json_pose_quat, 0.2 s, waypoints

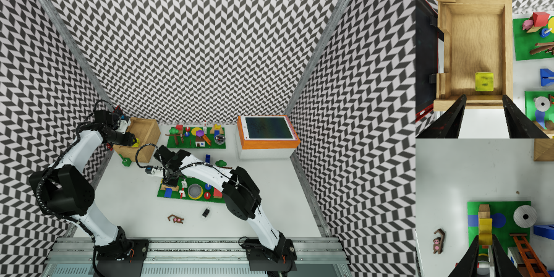R 264 144 97, 5 40 -91, 99 -10 1, 20. L 459 366 170, 50 -7 -87, -12 -99 1, 58. Camera -47 -54 795, 64 1 -77, 0 -100 -1
{"right": {"position": [0.264, 0.144, 0.097], "rotation": [0.135, -0.726, -0.656, -0.158], "gripper": 0.020}, "left": {"position": [0.459, 0.366, 0.170], "rotation": [0.018, 0.964, -0.058, 0.259], "gripper": 0.058}}

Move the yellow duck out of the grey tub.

{"right": {"position": [0.262, 0.141, 0.084], "rotation": [0.133, -0.727, -0.657, -0.150], "gripper": 0.008}, "left": {"position": [0.460, 0.366, 0.171], "rotation": [0.019, 0.964, -0.057, 0.258], "gripper": 0.059}}
